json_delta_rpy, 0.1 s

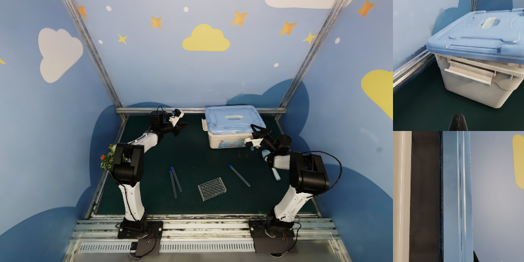R 464 -272 207, 83 55 7, -8 -1 100, 15. L 503 102 191, 46 -85 -26, -88 -48 0, 0. Camera -119 50 884, 64 -1 -77, -1 -100 0

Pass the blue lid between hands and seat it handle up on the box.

{"right": {"rotation": {"roll": 0.1, "pitch": 0.1, "yaw": 0.1}, "grip": 0.29}}
